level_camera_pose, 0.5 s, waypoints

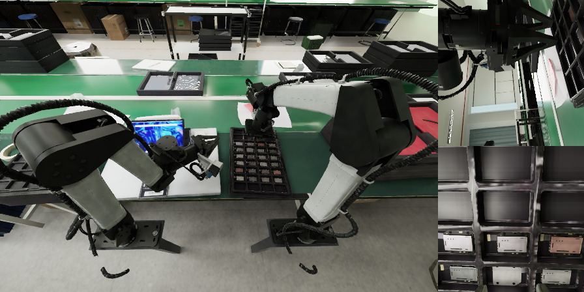R 156 488 424, -3 99 15, 100 4 -5, 33. L -5 426 359, 82 2 58, -8 99 7, 22. Camera 558, 1 79 62, 100 -1 0
R539622356497599515600504495033 L499606340582502558492599507022

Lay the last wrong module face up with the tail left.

R537625353496600508600504494032 L499606340582502558492599507023
